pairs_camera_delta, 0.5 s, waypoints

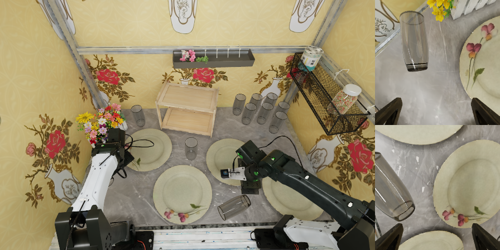R 228 223 782, -12 44 89, 1 -90 44, 90. L -310 183 816, -32 40 86, 63 -58 51, 90. Camera 887, -1 -64 -77

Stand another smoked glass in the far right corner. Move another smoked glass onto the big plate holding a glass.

R: position x=-34 y=+70 z=-43 rotation rx=-11.4 ry=-6.7 rz=-24.6 grip=+1 | L: position x=-67 y=+32 z=+15 rotation rx=+3.7 ry=-5.9 rz=-2.0 grip=+1
